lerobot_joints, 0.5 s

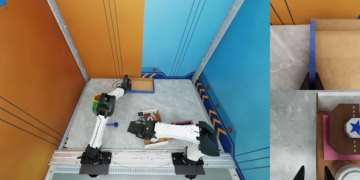R joints 73 95 70 -52 24 61, 163 2 113, 46 9 -88, 18 -98 0, 31. L joints -18 145 112 -6 -12 -11, 635 131 32, 78 -4 -63, -5 -100 1, 9. Camera -123 40 882, 64 1 -77, 1 -100 0
{"right_j1.pos": 73.4, "right_j2.pos": 94.7, "right_j3.pos": 69.5, "right_j4.pos": -51.6, "right_j5.pos": 24.5, "right_j6.pos": 60.6, "right_grip.pos": 33, "left_j1.pos": -18.2, "left_j2.pos": 145.2, "left_j3.pos": 111.6, "left_j4.pos": -6.3, "left_j5.pos": -11.6, "left_j6.pos": -10.7, "left_grip.pos": 9}

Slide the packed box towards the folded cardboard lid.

{"right_j1.pos": 71.0, "right_j2.pos": 98.4, "right_j3.pos": 61.1, "right_j4.pos": -38.6, "right_j5.pos": 23.8, "right_j6.pos": 57.9, "right_grip.pos": 34, "left_j1.pos": -16.7, "left_j2.pos": 138.1, "left_j3.pos": 110.5, "left_j4.pos": -12.8, "left_j5.pos": -10.6, "left_j6.pos": -9.5, "left_grip.pos": 0}
